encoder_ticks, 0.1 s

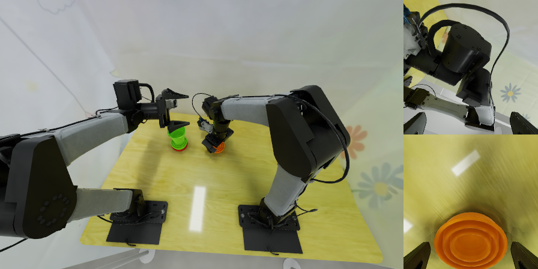R joints 31 105 67 -49 -1 -18, 282 -55 25, 4 5 -100, 76 -65 0, 91. L joints 0 79 43 8 83 -90, 287 63 238, 11 -99 -6, 46 0 89, 92. Camera -45 -15 575, 57 5 -82, 5 -100 -3
2406,3247,2812,1491,2034,1842,91,2046,2945,2542,2134,2987,1027,92

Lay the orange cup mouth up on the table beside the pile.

2406,3236,2830,1467,2034,1842,92,2046,2945,2542,2135,2987,1027,92
